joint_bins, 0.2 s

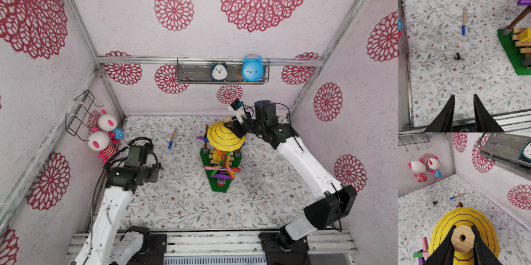R joints 22 95 96 -34 -24 -14, 412 -61 329, 57 66 -49, 77 -64 2, 26. L joints -9 60 62 -62 0 -1, 246 271 207, 49 -7 -87, -16 -99 -1, 33. Camera -93 83 909, 62 -3 -79, -2 -100 2

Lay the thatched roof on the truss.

128 125 108 142 128 128 0 128 128 128 128 128 128 94
